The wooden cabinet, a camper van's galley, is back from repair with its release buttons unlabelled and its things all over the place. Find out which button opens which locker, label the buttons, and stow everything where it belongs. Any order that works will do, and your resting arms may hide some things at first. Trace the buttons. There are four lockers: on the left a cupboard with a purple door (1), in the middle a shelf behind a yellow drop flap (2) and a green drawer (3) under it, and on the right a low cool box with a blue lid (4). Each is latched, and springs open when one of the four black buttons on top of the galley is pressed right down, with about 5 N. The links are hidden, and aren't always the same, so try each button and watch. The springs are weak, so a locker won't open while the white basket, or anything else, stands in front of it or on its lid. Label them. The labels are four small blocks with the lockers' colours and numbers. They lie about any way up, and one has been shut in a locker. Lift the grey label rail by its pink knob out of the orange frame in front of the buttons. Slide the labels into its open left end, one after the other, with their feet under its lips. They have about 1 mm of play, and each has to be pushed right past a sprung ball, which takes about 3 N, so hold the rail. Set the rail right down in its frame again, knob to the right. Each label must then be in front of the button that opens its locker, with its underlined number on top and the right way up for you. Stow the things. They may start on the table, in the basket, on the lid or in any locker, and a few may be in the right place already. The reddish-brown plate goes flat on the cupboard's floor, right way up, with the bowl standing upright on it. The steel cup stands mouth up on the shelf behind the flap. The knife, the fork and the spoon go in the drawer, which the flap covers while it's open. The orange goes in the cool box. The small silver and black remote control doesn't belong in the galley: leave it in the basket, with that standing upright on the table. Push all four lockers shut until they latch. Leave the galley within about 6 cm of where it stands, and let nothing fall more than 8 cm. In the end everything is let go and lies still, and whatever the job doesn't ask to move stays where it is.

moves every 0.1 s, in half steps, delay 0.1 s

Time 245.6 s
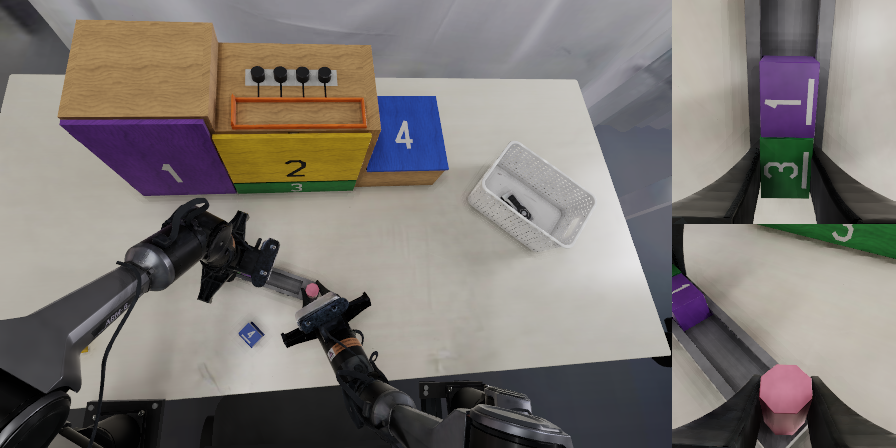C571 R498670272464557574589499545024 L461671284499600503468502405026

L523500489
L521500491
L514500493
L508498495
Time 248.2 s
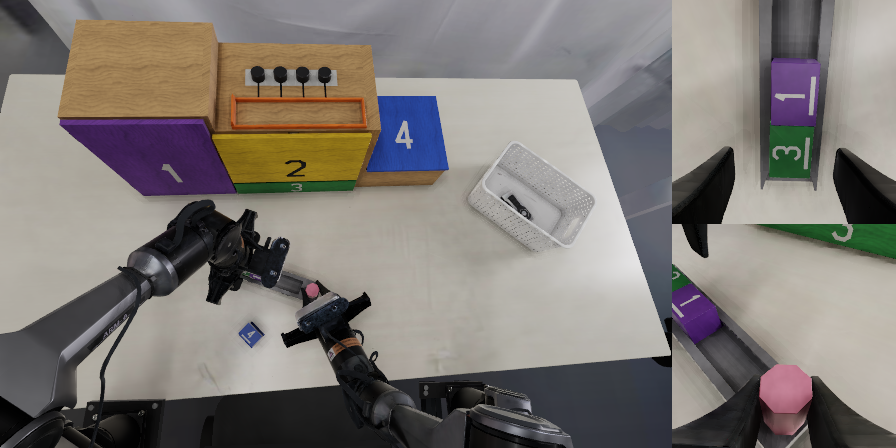C571 R498670272464557574590499545024 L466665284501600504469504405055

L497466424502534498500
L499476384502548498500
L503484358502556496500
L516498369500552500500
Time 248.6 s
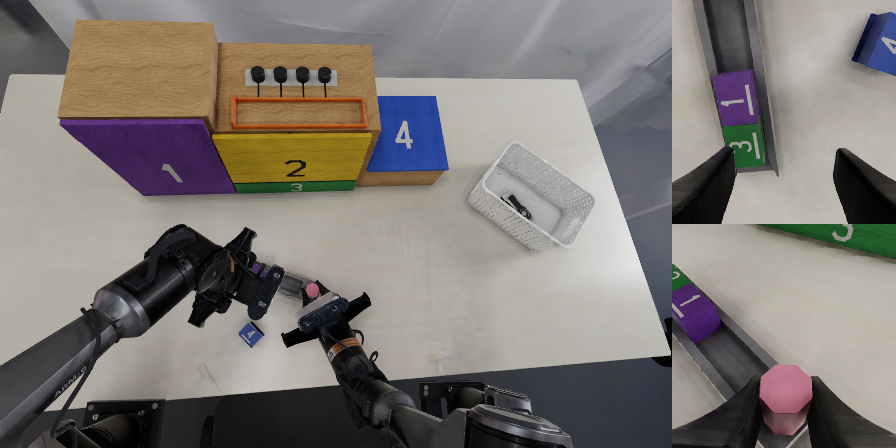C571 R498670272464557574590499545024 L465658271502600505452505412055

L529512388500546504500
L531520426498528508500
L525522451498514508500
L513516477498504506500
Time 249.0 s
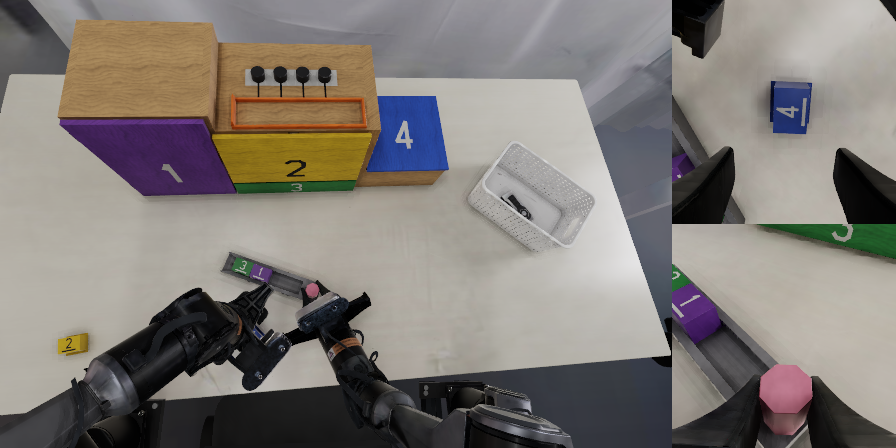C571 R498670272464557574590499545024 L470659253502600503433504426055

L503512490
L498510496
L498506498
L498506500
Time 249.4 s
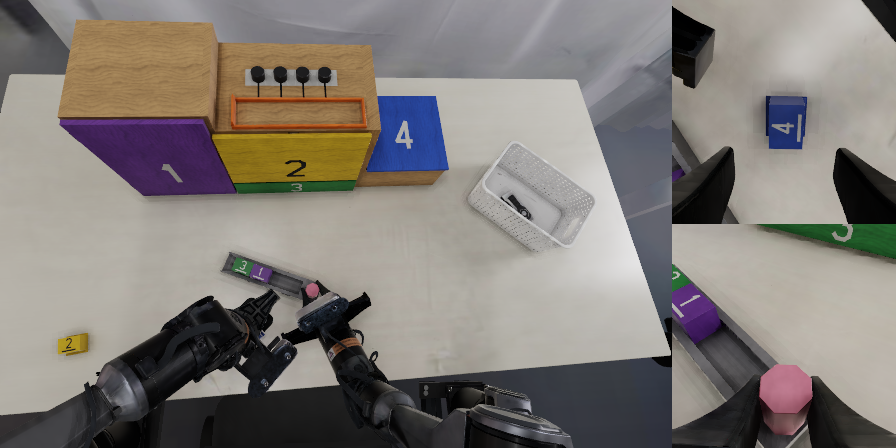C571 R498670272464557574590499545024 L471660252501600502432502427055

L496506500
L498506500
hold
hold
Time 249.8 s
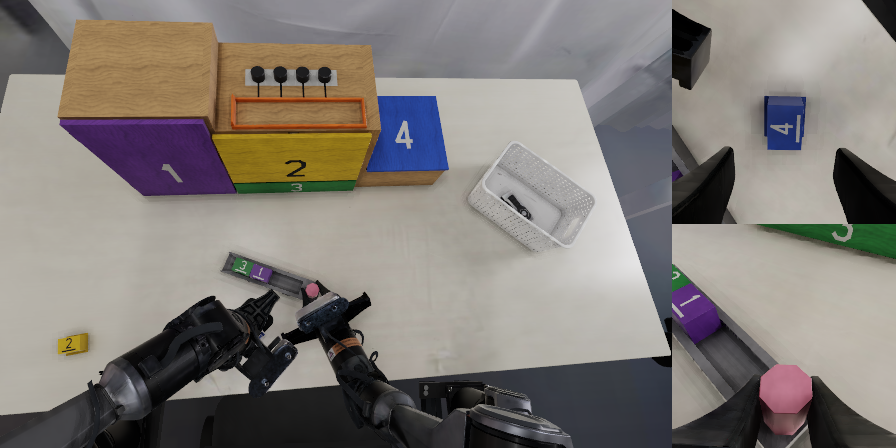C571 R498670272464557574590499545024 L471661252500600502432501427055

hold
hold
L500522496
L502544494
L502556496
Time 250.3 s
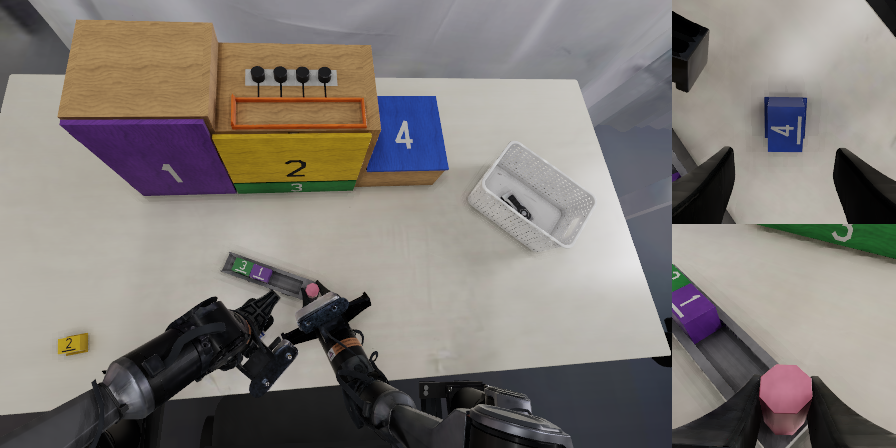C571 R498670272464557574590499545024 L471662251500600502432501427055

L502554498
L502546500
L502542500
L502526500
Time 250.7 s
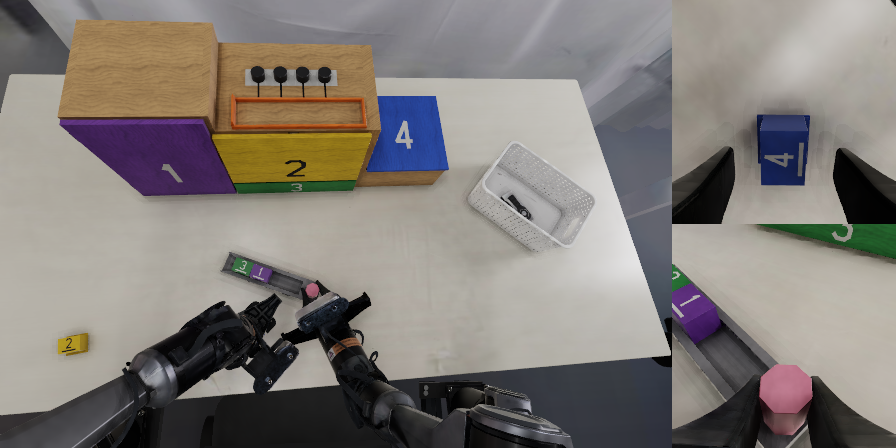C571 R498670272464557574590499545024 L471671251499600502432501427055

L502514500
hold
hold
hold
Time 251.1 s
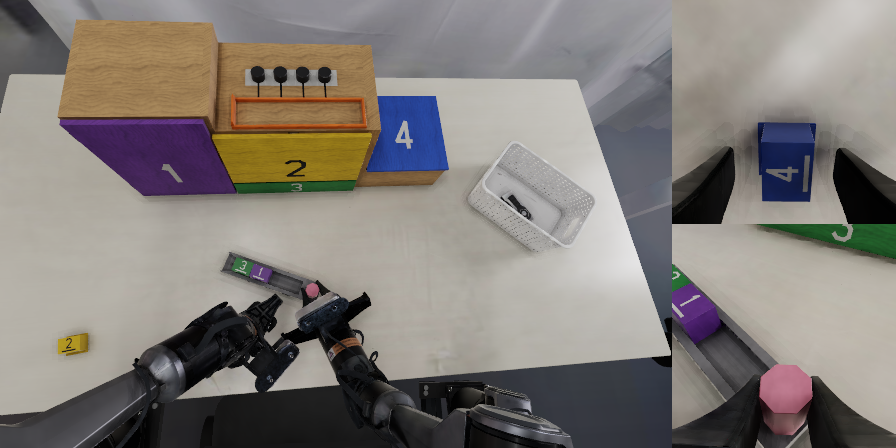C571 R498670272464557574590499545024 L471674251500600502432502427055

hold
hold
L500500498500500500460
L500500498500500500460
L500500498500500500460
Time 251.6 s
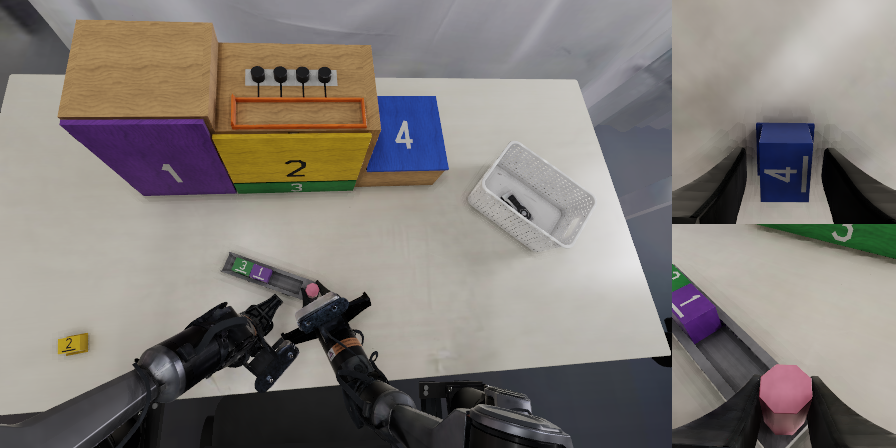C571 R498670272464557574590499545024 L471674251500600502432501427033

L500500498500500500476
L500498500500500500476
L500498500500500500476
L500480500
L500462500
L502452500
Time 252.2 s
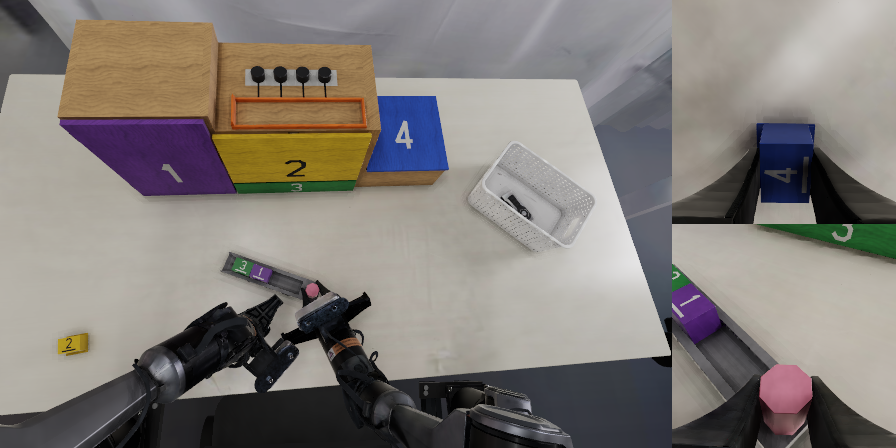C571 R498670272464557574590499545024 L471673251500600502431502427025

L502450502
L502466502
L502478502
L500486502
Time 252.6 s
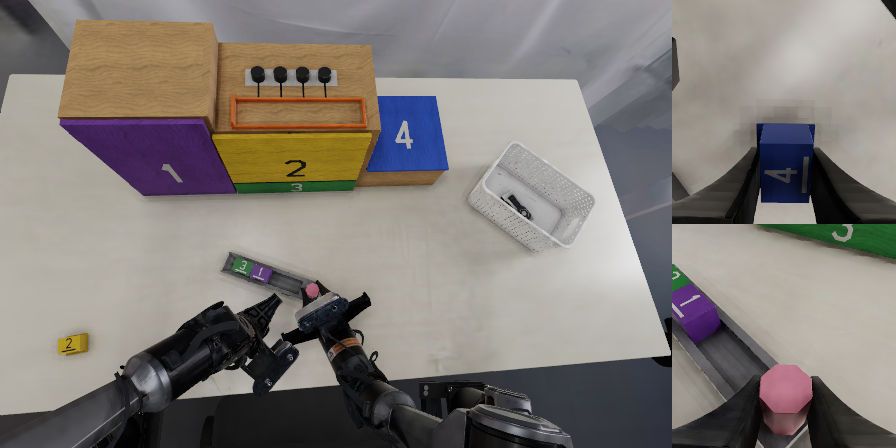C571 R498670272464557574590499545024 L471668251500600502431502427025

L502488502
L502488504
L502490504
L502492502
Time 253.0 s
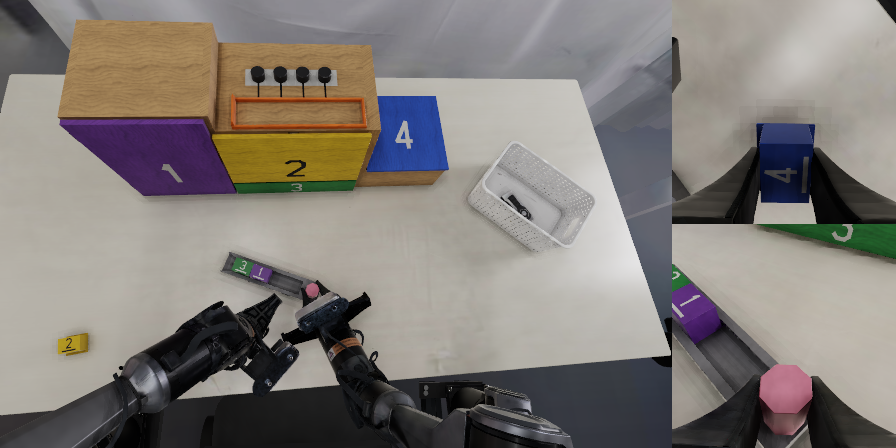C571 R498670272464557574590499545024 L472667251500600502431501427025

L500494502
hold
hold
hold
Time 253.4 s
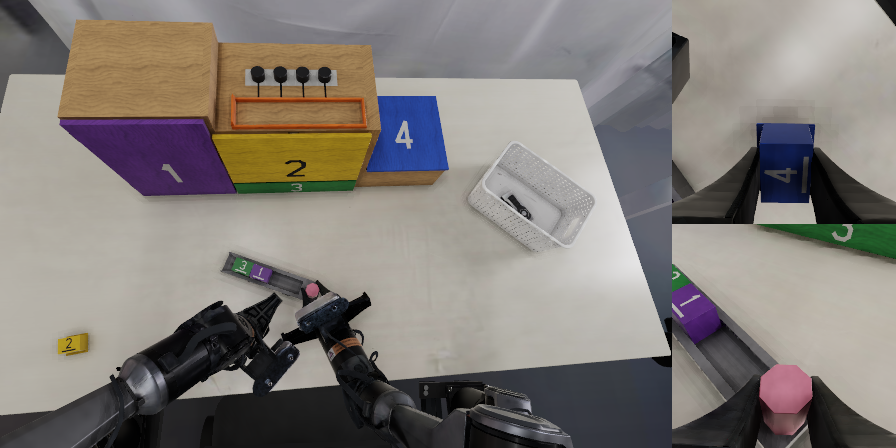C571 R498670272464557574590499545024 L472666251500600502432502427025

hold
L481498517502496502490
L464496532502494502490
L438492562502482502490
L421492583500474504490
L410492601500466504490
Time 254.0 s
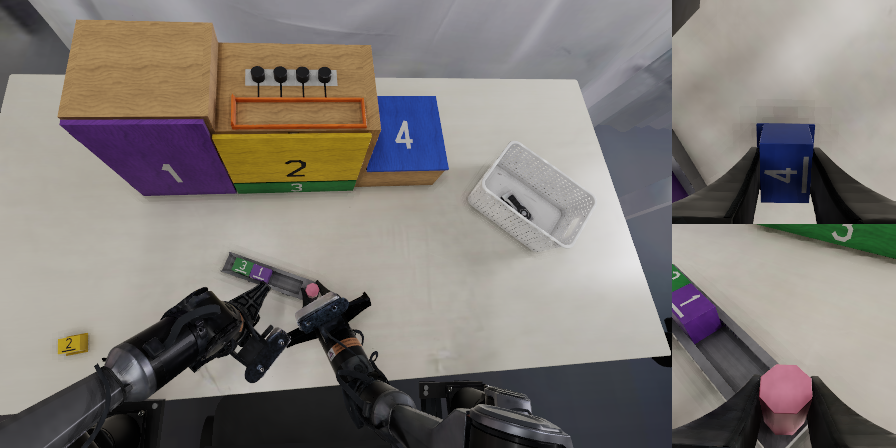C571 R498670272464557574590499545024 L466665257500600503438502422026

L405494610502462504490
L413506609502462504490
L421514603500464504490
L450528587500472502490
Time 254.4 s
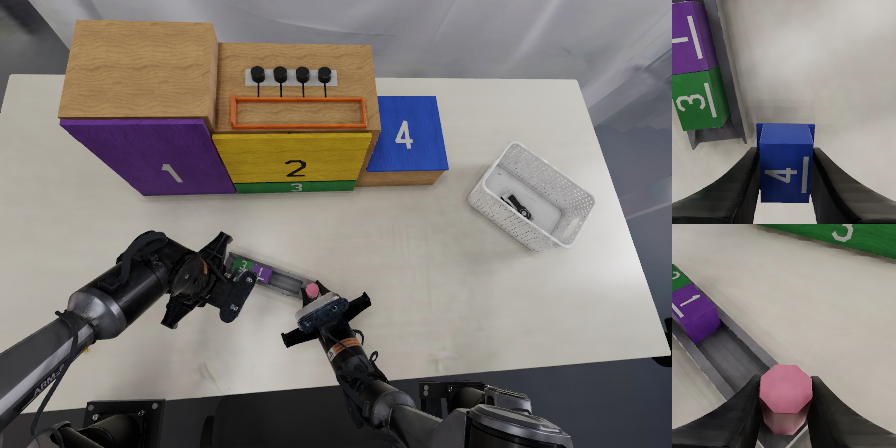C571 R498670272464557574590499545024 L452664276498600505457503410026

L473540574498478500490
L493542552498486498490
L506540538498492496490
L507526522500494496490
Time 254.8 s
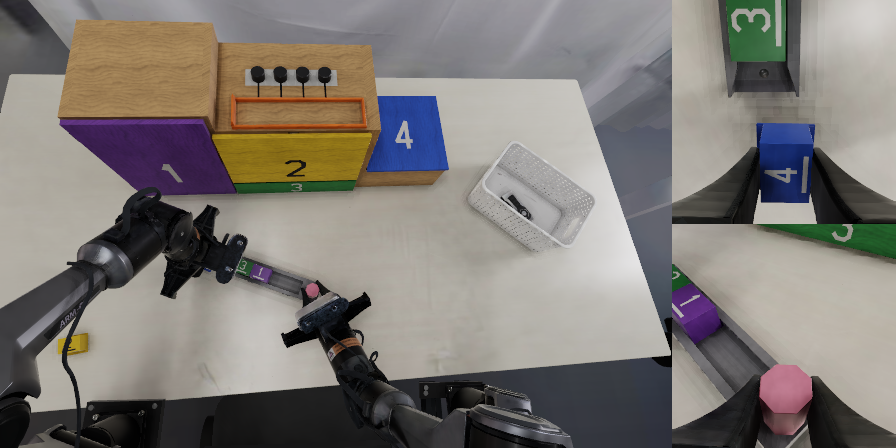C571 R498670272464557574590499545024 L447669286496600503466501406026

L505516512
L503510508
L502508506
L502508506
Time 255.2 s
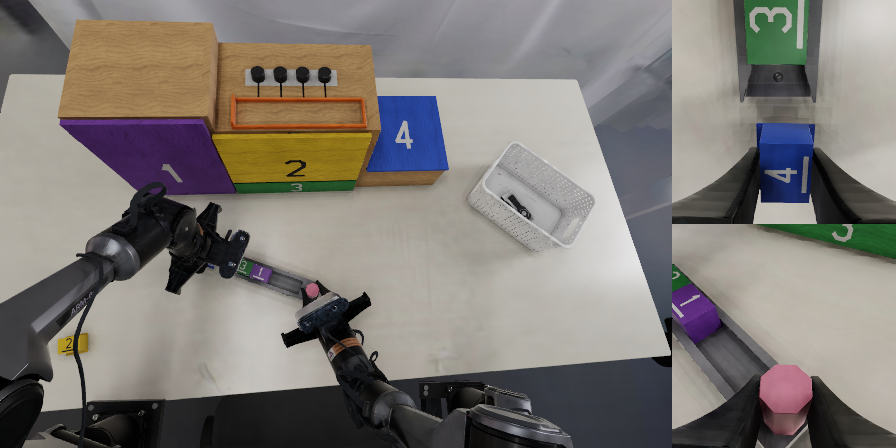C571 R498670272464557574590499545024 L448670288497600503467501406026

L502508506
L502508504
L500504502
hold
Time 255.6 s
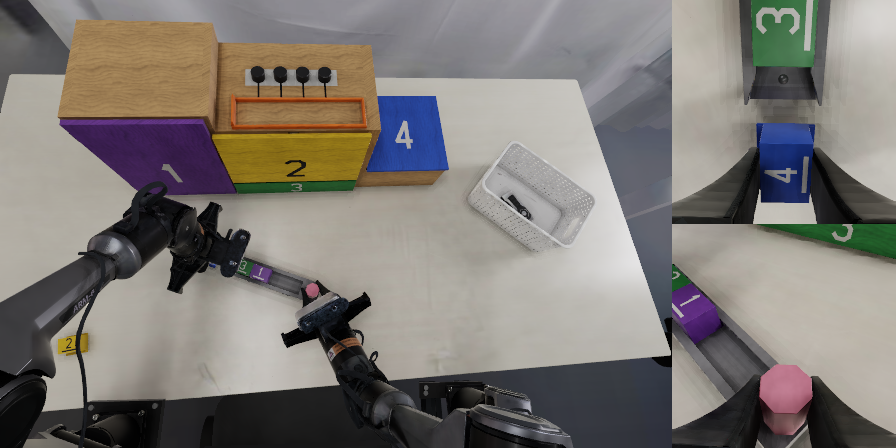C571 R498670272464557574590499545024 L448671288498600503468502405026

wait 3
L506502498
L512504497
L510504497
L514502497
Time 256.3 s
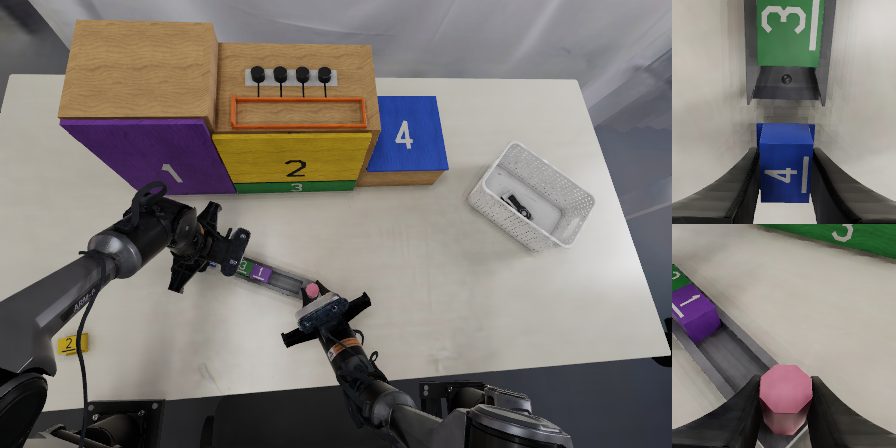C571 R498670272464557574590499545024 L448672288498600503469502405026

L518502495
L516502495
L518502495
L518502495
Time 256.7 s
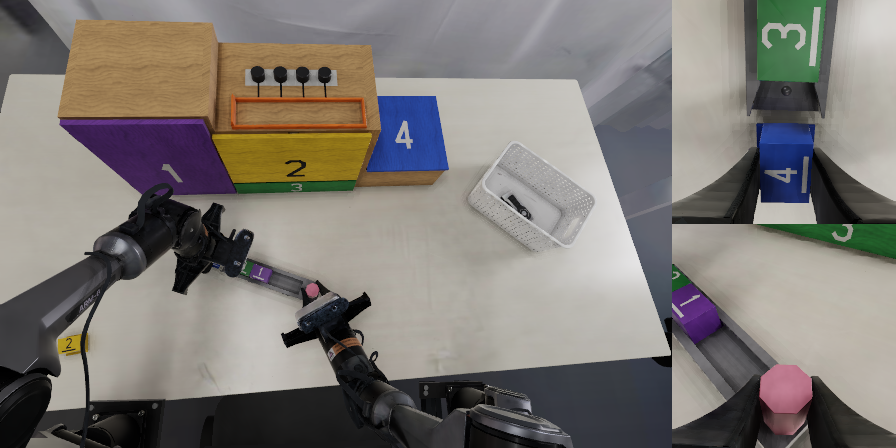C571 R498670272464557574590499545024 L450672288498600503470502405026

L516502495
L518500495
L520500495
L520500493
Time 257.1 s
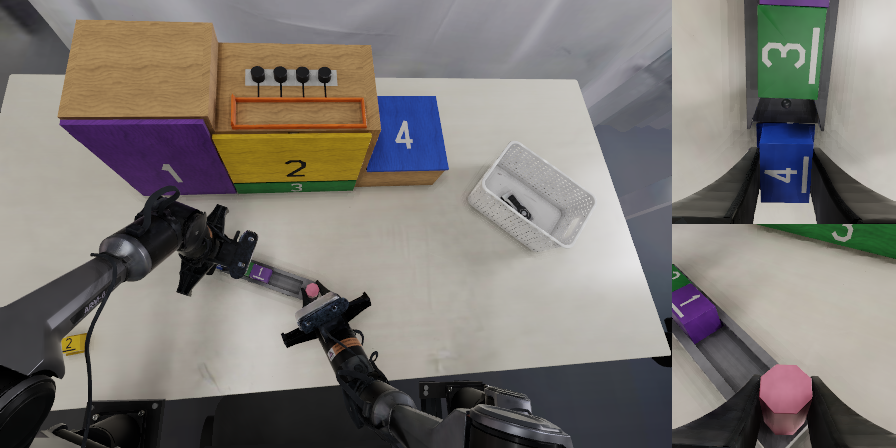C571 R498670272464557574590499545024 L451672287498600503470502405026

L520498495500502498490
L522500493
L525500492
L529500490
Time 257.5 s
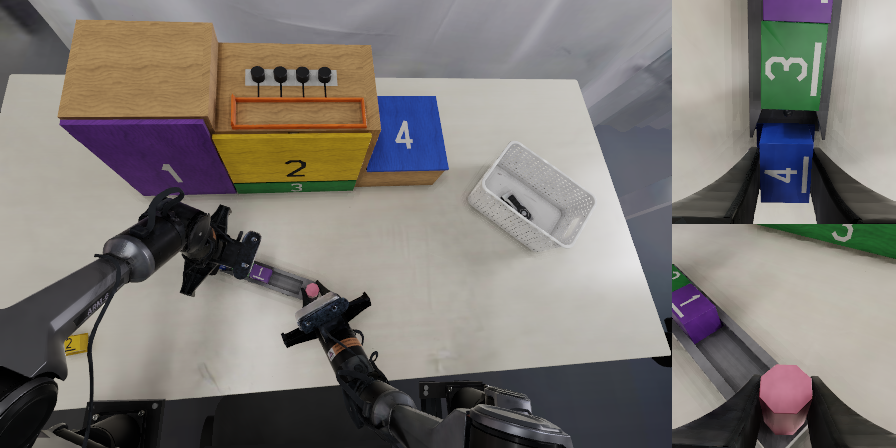C571 R498670272464557574590499545024 L453672287498600503470502405026

L533500488
L535500488
L537500488
L535500488
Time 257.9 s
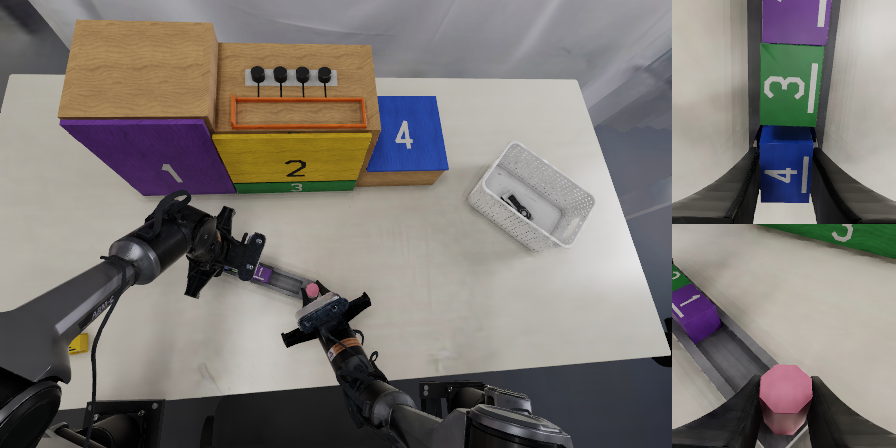C571 R498670272464557574590499545024 L455672286498600503470502405026

L527500492
L525502492
L525502492
L525500492498502498490
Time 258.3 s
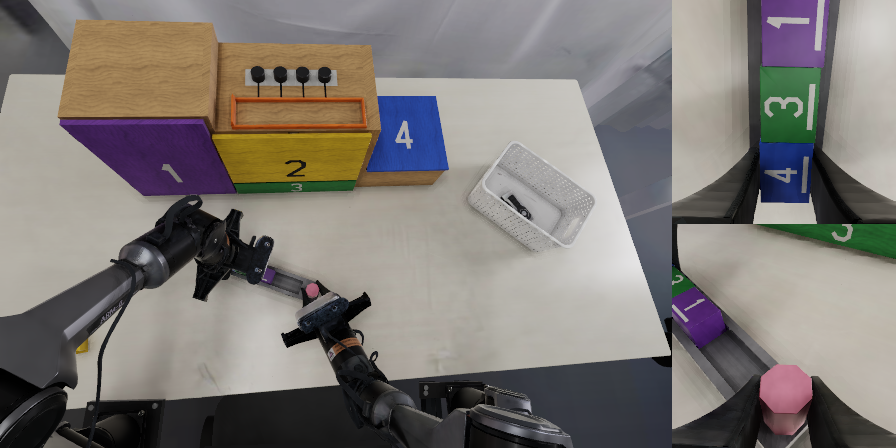C571 R499670272464557574590499545024 L458672285498600503470503405026

L525500492
L525500492
L527500492
L527500492
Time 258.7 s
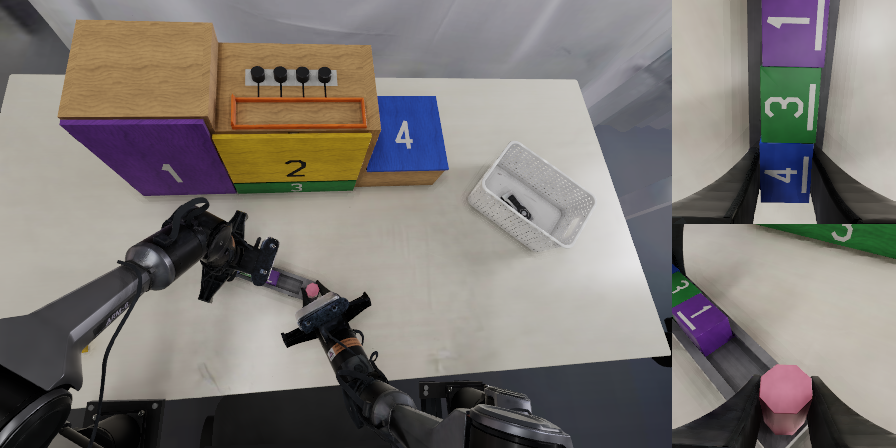C571 R499670272464557574590499544024 L461672285499600503470502405026

L527500490
L525498492
L520498493
L512500495
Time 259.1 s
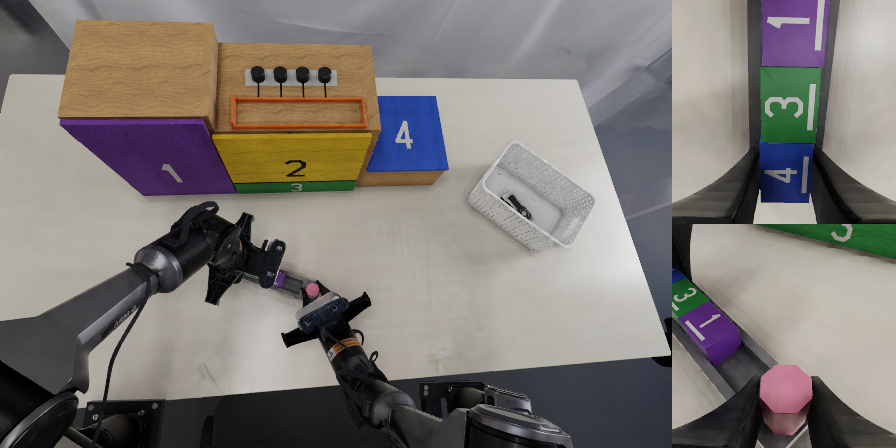C571 R499670272464557574590499544024 L464672284499600503470502405026

L510498497
L510498497
L508498497
L508500499
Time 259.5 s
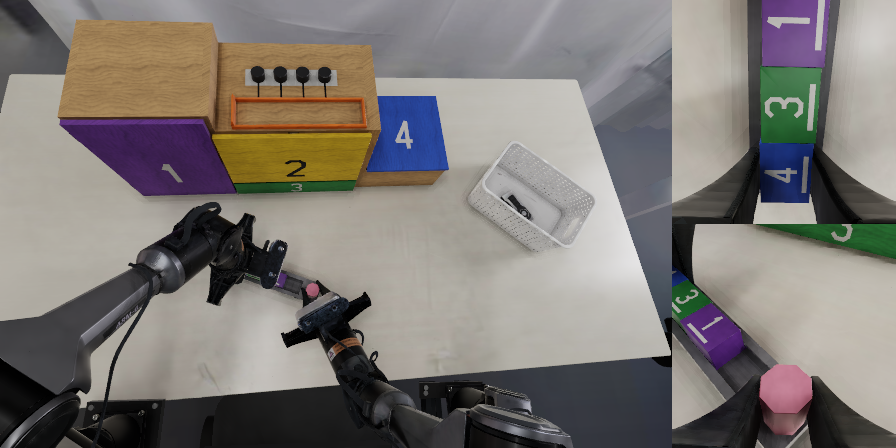C571 R499670272464557574590499544024 L464672283499600503470502405026

L504500498
L502498500
hold
hold
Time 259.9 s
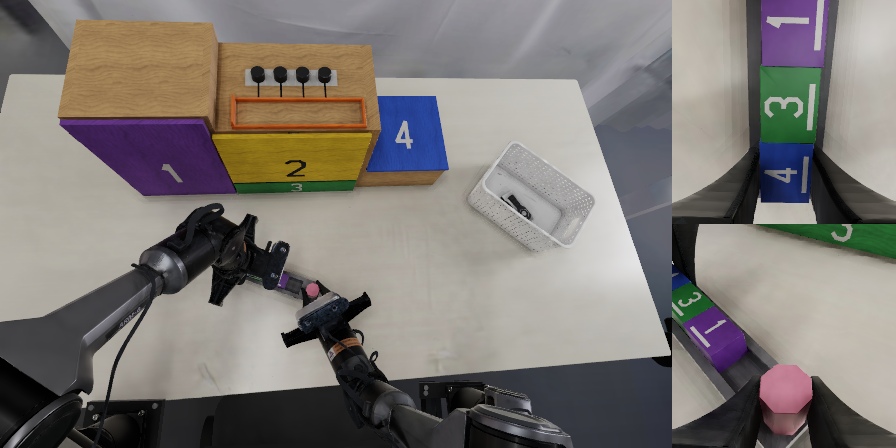C571 R499670272464557574590499544024 L465672283499600503469502405026

hold
L500500502500500498531
L500500500500500498531
L500500500500500500525
L496500500500500500506
L496500500
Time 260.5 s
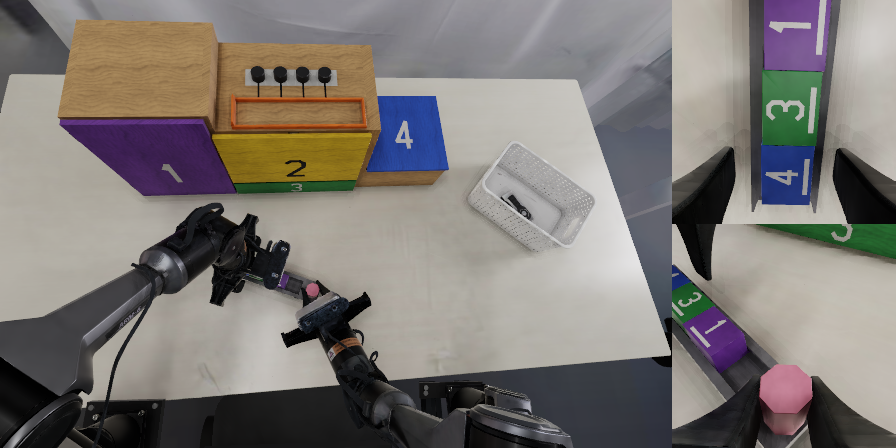C571 R499670272464557574590499544024 L466672283500600502470502405055

hold
L496500500
L496478498
L496454498
L498442498
L498438498
L477458489498496502500
